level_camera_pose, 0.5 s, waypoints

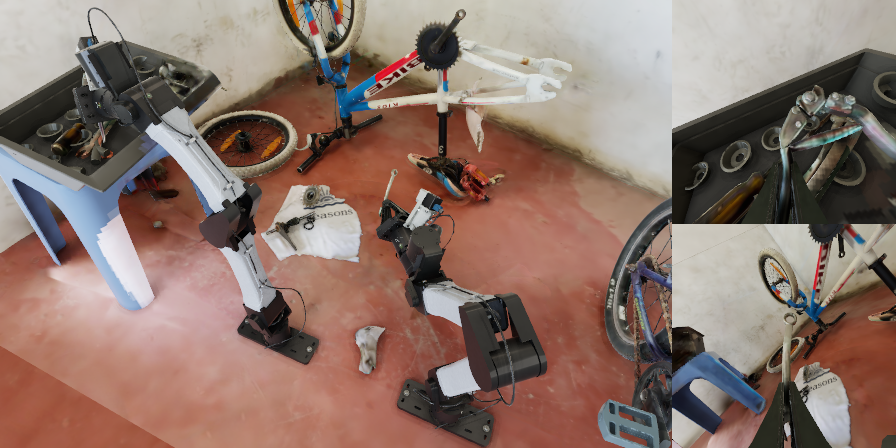R 117 716 744, -30 -12 95, 71 63 30, 7. L -492 473 795, -70 34 62, 70 21 68, 12. Camera 983, 0 72 69, 100 1 0
R529679436470488595571563530007 L377618449430534562570521568012

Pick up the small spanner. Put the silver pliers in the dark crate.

R529678436470487595571563531000 L377618449431535564572521566000
